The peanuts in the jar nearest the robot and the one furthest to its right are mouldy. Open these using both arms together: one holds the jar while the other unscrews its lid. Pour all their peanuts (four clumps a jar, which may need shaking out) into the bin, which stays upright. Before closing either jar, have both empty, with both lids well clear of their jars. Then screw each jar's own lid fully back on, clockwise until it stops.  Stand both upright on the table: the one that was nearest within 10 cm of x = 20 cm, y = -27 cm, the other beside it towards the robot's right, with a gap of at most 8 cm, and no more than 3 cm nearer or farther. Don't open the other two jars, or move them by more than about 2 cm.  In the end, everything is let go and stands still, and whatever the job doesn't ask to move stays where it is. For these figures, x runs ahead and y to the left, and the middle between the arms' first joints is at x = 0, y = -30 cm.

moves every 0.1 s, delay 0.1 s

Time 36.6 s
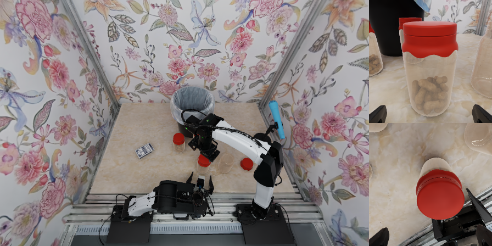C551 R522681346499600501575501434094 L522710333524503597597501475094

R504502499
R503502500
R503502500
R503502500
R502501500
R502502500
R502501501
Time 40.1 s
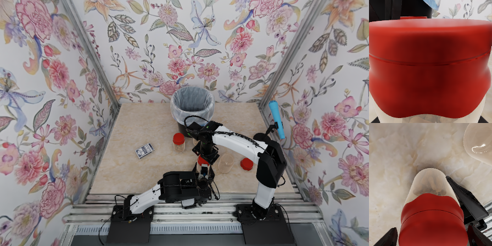C551 R525693346501600500574499433071 L526711348514502599599501486074

R499500500500500500482 L500500500500500500481
R499500500500500500482 L500500500500500500481
R499500500500500500482 L500500499500500500481
R499500500500488501490
R499500500499477501490
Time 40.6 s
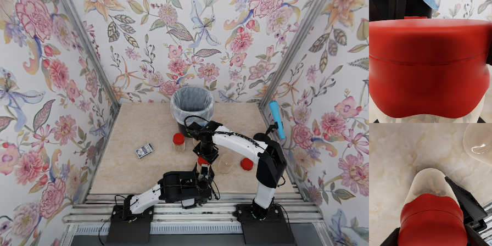C551 R525693346501600500575499433066 L526711348514502599599501486072

R499500500499457501490
R499500500499443500490
R500500500499431500490
R500500499499424500490
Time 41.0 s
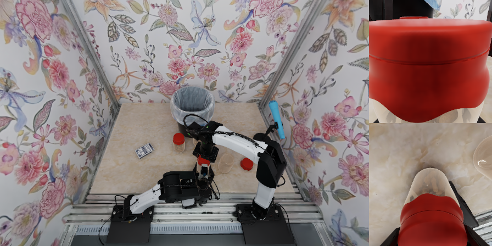C551 R525693346500600500594500465066 L526711348513502599599501487072

R500500499500428500490
R500500499500434500490
R500500499500450500490
R500500499500463500490
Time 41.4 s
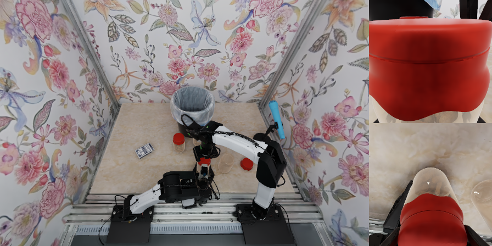C551 R526693346500600499596500529066 L526711348513502599599501487072

R500498500500478500490
R500496499500487500490
R500490499500493500490
R500486499500496500490
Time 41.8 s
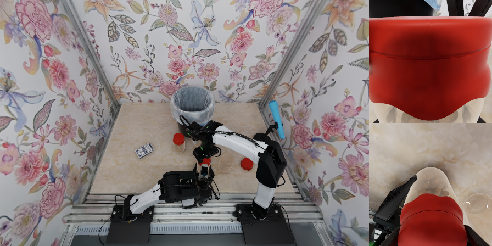C551 R526692346500600499586500550066 L526711348513502599599501487072

R500489499
R500494499
hold
hold
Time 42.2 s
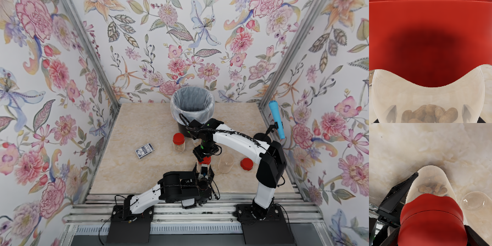C551 R526689346500600499585500552066 L525711348513502599599501487072

hold
R500486499
R500471499
R525468501
R550476501
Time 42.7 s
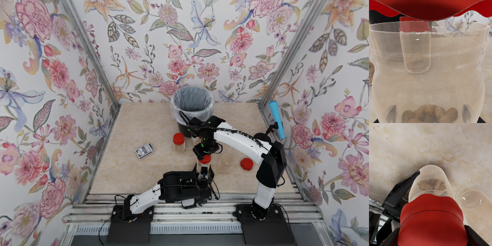C551 R525683347498600501585501553066 L525711348514502599599501486072

R579490498496500497490
R589493496497499498490
R584496495498496499490
R576500495499494499490
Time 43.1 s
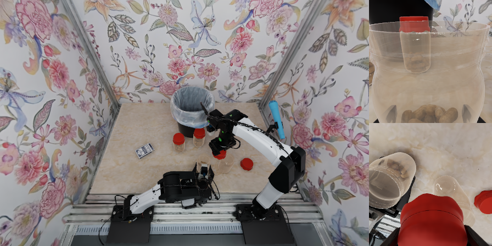C551 R548678349499600501588501548066 L525711348514502599599501486072

R558502496498493499490 L500488500
R544503496498493499490 L499476500
R524503495498493499490 L498452500
R511504493498494500490 L499430499
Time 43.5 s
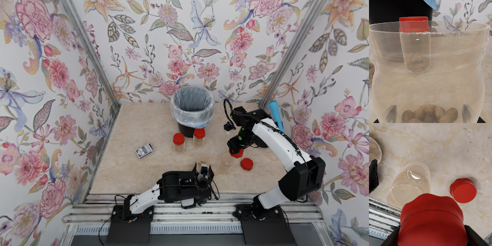C551 R567678350499600501587500549066 L525710348514503599599503486072

R504503492499496500490 L499413500500500497490
R502502492 L498412501
R502502493 L498419509498502499490
R502502494 L500424518498504499490
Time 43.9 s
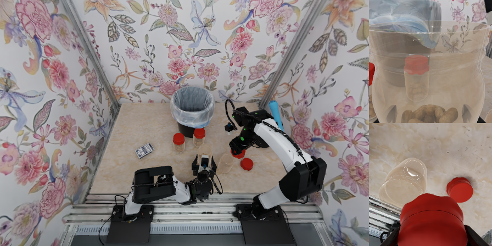C551 R568678349500600500585500552066 L525682348515501599599496485072

R502501496 L504426530497507494490
R501501498 L506426537496510491490
L508426540495513487490
L510425540495516485490
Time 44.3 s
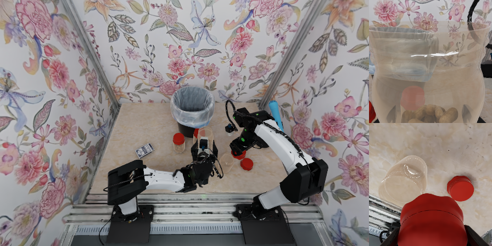C551 R569678348500600500585500553066 L525659358520501598597488480072

L512428542492518479490
L513430543490519473490
L513447544483519463490
L514463543477518455490
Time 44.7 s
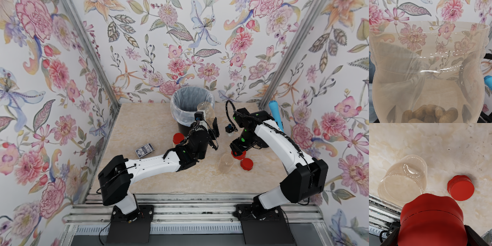C551 R569679348500600500585500553066 L527637374533502595589465470072

L516486542472518451490
L518500541468518449490
L517501540467517447490
L516491539468516444490
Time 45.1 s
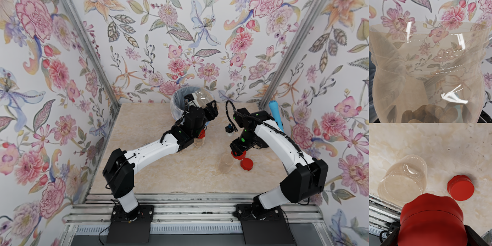C551 R569679348500600500585500553066 L530634390546508588560424475072

L514480536471514444490
L513475534473513445490
L511474525478511454490
L509474518483509462490
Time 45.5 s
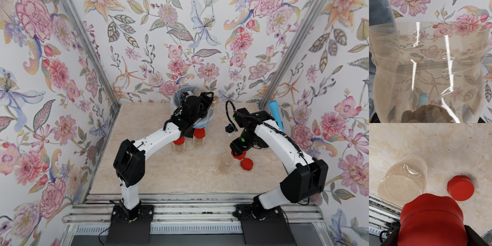C551 R569679348500600500585500553066 L533637405559510580515401501072

L533470483495513479490
L557465452506518492490
L492463501497500480490
L421466559484482464490
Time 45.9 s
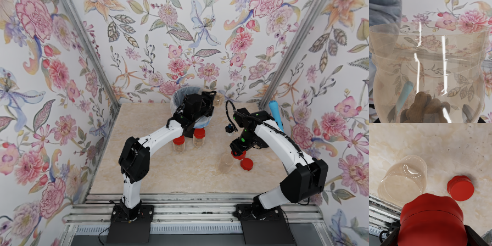C551 R569679348500600500585500553066 L542637402569509572498401514072

L460469529497491482490
L534469466518508507490
L523470476513505502490
L466471523499492485490
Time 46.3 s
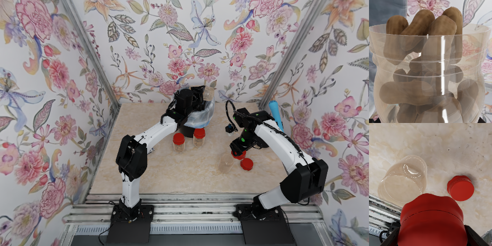C551 R569679348500600500585500553066 L534636408564508577489403520072

L476471514509495496490
L527471472526506514490
L511472485513501502490
L461473527495491480490
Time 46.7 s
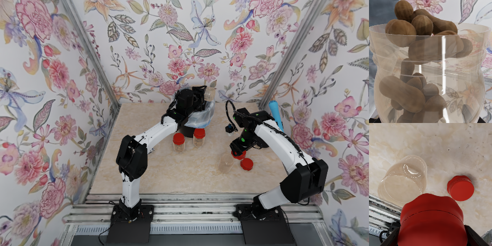C551 R569679348500600500585500553066 L534635408564507576493401515072

L477473513503495491490
L529473470521506512490
L513474484511502501490
L461475527493491479490
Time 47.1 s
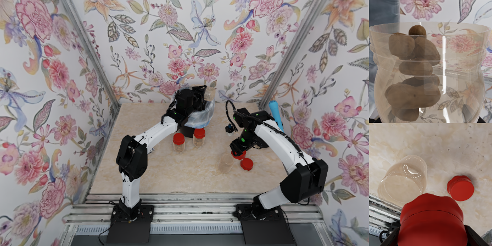C551 R569679348500600500585500553066 L535635408564507576494401514072

L475474514499495487490
L528474471513506504490
L514476483507502498490
L462476526495491482490
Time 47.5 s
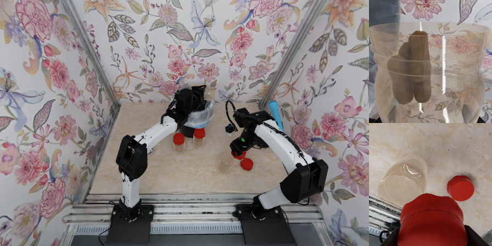C551 R569679348500600500585500553066 L534635408564507576491402517072

L476475514506495495490
L528475471524506515490
L514476483512502503490
L462477526494491480490
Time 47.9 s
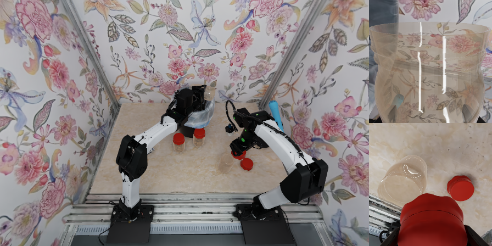C551 R569679348500600500585500553066 L534635408565506576493401514072

L475476514499494488490
L528476471514505506490
L514477483505502495490
L461477526490491475490
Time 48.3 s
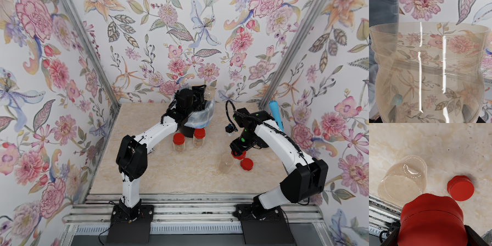C551 R569679348500600500585500553066 L535634408564506576491402516072

L475477514497495486490
L527477471513506505490
L514477482505502495490
L462478526490491476490
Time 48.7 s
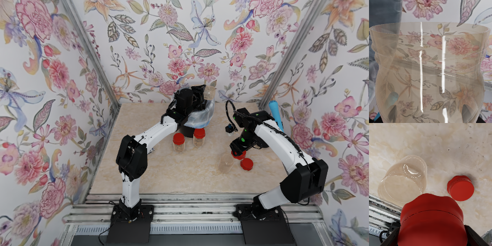C551 R569679348500600500585500553066 L534634408564506576486403520072

L449480539497488487490
L474482521513492506490
L519483483517503512490
L545483465514510510490
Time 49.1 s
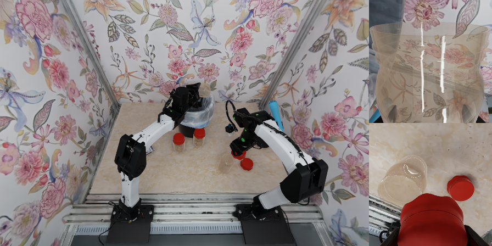C551 R569679348500600500585500553066 L525634415559506581480404521072

L520483483510505504490
L494483503507498500490
L488483508506496499490
L492483505506497498490
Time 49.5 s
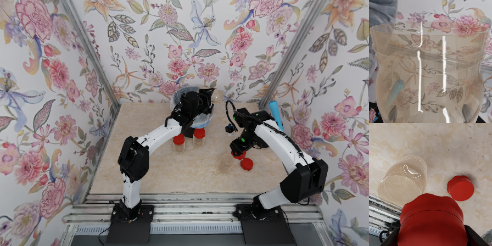C551 R569679348500600500585500553066 L537634407567506574489402518072

L496483502505498498490
L497485500504499498490
L498488500503499498490
L498489500
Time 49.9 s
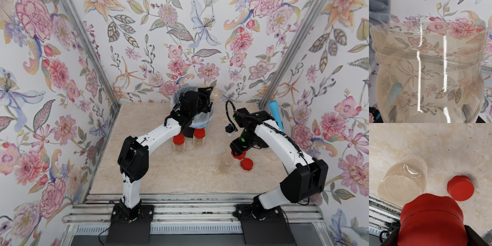C551 R569679348500600500585500553066 L536633408566503575489402514072

L498490499
L499492499
L499496499
L499497499
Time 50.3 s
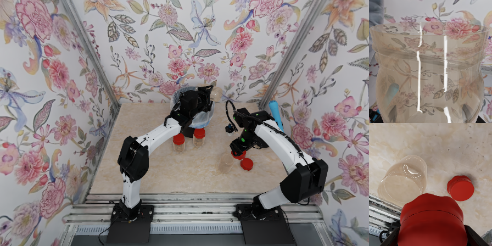C551 R569679348500600500585500553066 L535631408565501576487402513072

L499498499
L499498499
L499498499
L500498499
L500498499
L500498499
L500498499
L500498499
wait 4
L499500493503499506490
L498501486507498513490
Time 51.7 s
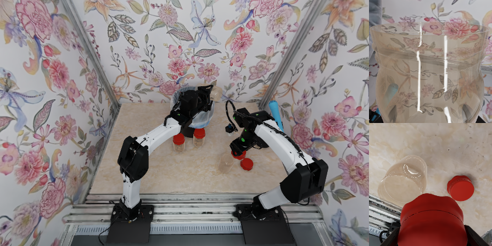C551 R569679348500600500585500553066 L535630408565501576487402512072

L496503474514495525490
L494510466519492535490
L497519459522490545490
L496524458524488551490
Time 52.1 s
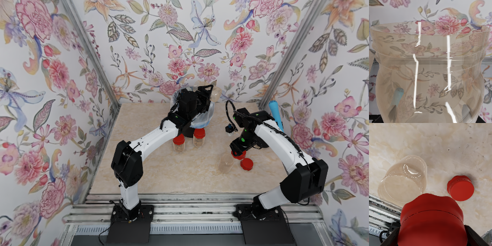C551 R569679348500600500585500553066 L533625400561500579505400496072

L493527461526486555490
L490528462527485557490
L488529462528484558490
L487528461529484558490
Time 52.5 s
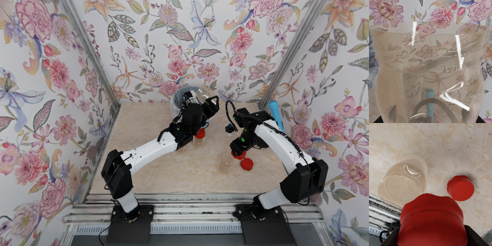C551 R569679348500600500585500553066 L532626384553503585549418472072

L487540459525483554490
L486552457522482549490
L486567459515481541490
L486574462511481533490
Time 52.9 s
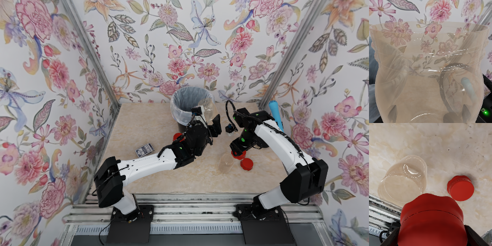C551 R569679348500600500585500553066 L530637368541503591584459464072

L484574464508481526490
L485576465507481522490
L487583468505482520490
L487587470504483519490
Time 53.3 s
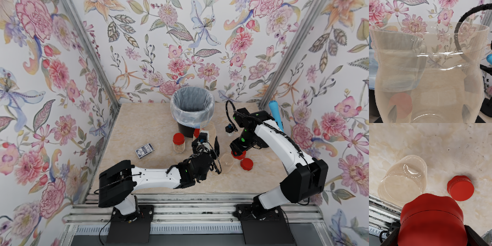C551 R569679348500600500585500553066 L528657355528503596595484473072

L486589479503487515490
L487588486502490510490
L488586493501493506490
L490584496501495503490
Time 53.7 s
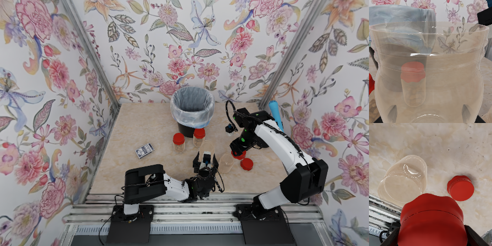C551 R569679348500600500585500553066 L527683348517503598598499483072

R489500499 L490570497501497501490
R477501498 L491559497
R456502497 L492541496
R439503497 L493533496
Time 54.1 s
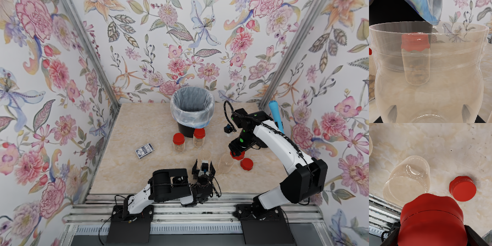C551 R566679347500600500584500554066 L526703349514502599599499486072

R426504500 L494526496
R421505501500505500490 L495525496500500504490
R421505500500506501490 L494523496499500506490
R423505499500507501490 L494523496499500507490
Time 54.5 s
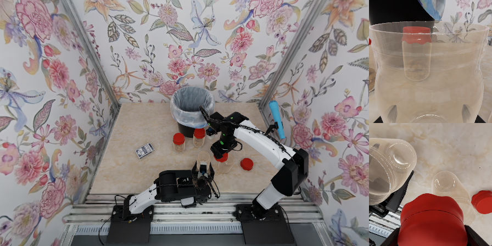C551 R543680346501600499582500558066 L525706349514501599599495487072

R445515499500507501490 L495521495499500507490
R465525499499507500490 L495520495499500507490
R485528498499506499490 L494520496499500507490
R494530499498504498490 L494517497499500506490
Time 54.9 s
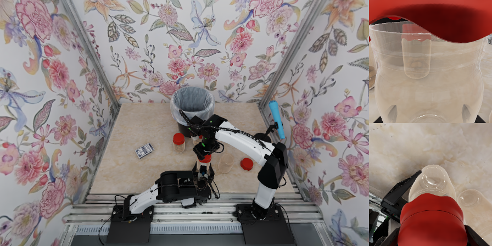C551 R525683345498600501583501555066 L526707348514501599599495486072

R496528499498503498490 L493518497499500507490
R496525499 L493516497499500506490
R495522499 L494512498499500505490
R496521499 L495508498499500503490
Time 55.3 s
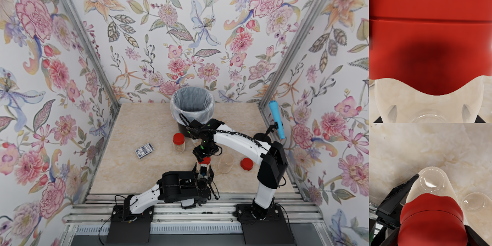C551 R525689345499600500585501553066 L525710348514502599599499486072

R497516499 L497504499
R497513499 L498503499
R498509500 L498503500
R498508500 L499502500
